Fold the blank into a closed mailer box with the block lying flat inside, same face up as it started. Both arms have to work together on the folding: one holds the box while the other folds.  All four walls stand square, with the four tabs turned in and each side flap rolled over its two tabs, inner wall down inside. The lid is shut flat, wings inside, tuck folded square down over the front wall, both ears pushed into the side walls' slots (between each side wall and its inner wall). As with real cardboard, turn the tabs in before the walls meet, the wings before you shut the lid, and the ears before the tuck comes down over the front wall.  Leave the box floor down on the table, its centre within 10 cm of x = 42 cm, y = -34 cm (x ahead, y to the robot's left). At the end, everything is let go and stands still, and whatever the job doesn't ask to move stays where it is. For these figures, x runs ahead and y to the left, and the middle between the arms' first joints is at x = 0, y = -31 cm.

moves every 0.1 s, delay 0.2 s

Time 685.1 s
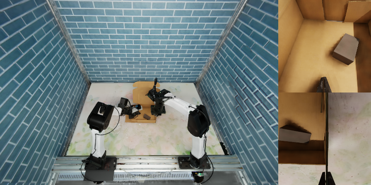C550 R539700354498600501600502495002 L504720371580558519517508402000

R502498503 L487535489491496512500
R502498503 L487535489491496512500
R501498503 L487535489491496512500
R501498503 L487535489491496512500
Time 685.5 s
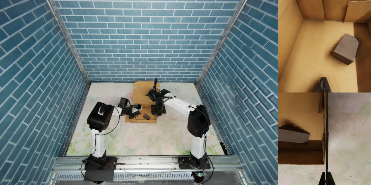C550 R539700354499600501600501495002 L504720371580558519517508402000

R500498503 L487535488491496512500
R500498503 L487535488491496512500
R500498503 L487535488491496512500
R499498503 L487535489491496512500
R499498503 L487535489491496512500
R499499503 L487535489491496512500
R499499503 L487535489491496512500
R499499504 L487535489491496512500
R499499504 L487535488491496512500
R499495504501501501540 L487535488491496512500
R499491504501501501540 L487535488491496512500
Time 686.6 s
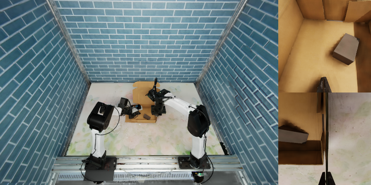C550 R539699354500600501600500494002 L504720371580557519517508402000

R499482502500500501532 L487535489491496512500
R501477496497499501507 L487535489491496512500
R507477495500499500500 L487535489491496512500
R513480496503499499500 L487535488491496511500
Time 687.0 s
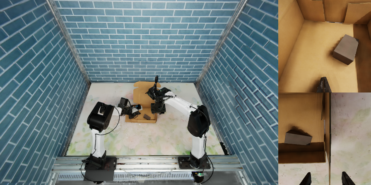C550 R538693357499600507600501493047 L504720371580558519517508402000

R523486499510499499500 L487535489491496512500
R529487503516499500500 L487535488491496512500
R532490508522498500500 L487535488491496512500
R531491518526498501500 L487535488491496512500
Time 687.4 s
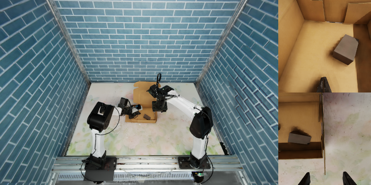C550 R543688356502599515600500493047 L504720371580558519517508402000

R528493524527497501500 L487535488491496512500
R526493526528497501500 L487535488491496511500
R520501525525496501500 L487535489491496512500
R515509521521496501500 L487535489491496512500
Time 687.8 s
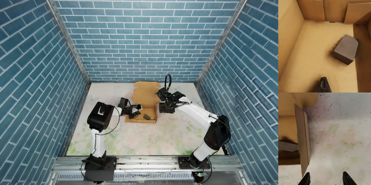C550 R555687359503592538600500492047 L504720371580558519517508402000

R507509518514496501500 L487535488491496511500
R501511515509496502500 L487535488491496511500
R497510512506496502500 L487535488491496512500
R498514507504496502500 L488535488491496512500
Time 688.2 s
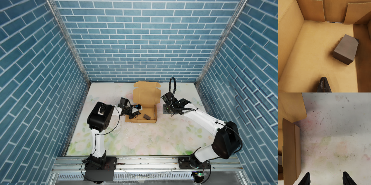C550 R559690363504586551600500492047 L504720371580558519517508402000

R499515504502497502500 L488535488491496512500
R500514504502497502500 L487535488491496512500
R500513504502497502500 L487535489492496511500
R500513503501497501500 L487535489492496511500
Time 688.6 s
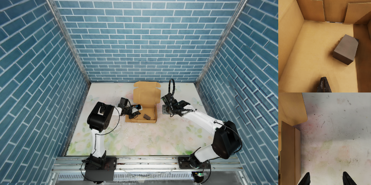C550 R559693364503584553600501493047 L504720371580558519517508402000

R499514502501497501500 L487535488491496512500
R499511502501497501500 L487535488491496512500
R499511501500497501500 L487535488491496512500
R499508501500497501500 L487535488491496511500
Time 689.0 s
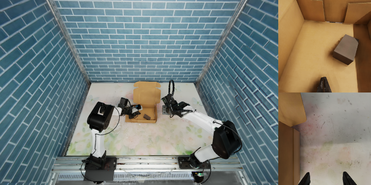C550 R559695364503584554600501493047 L504720371580558519517508402000

R499508501500497501500 L487535488491496511500
R500508501499497501500 L487535488491496512500
R500508500499497500500 L488535488491496512500
R500508500499497500500 L488535488491496512500
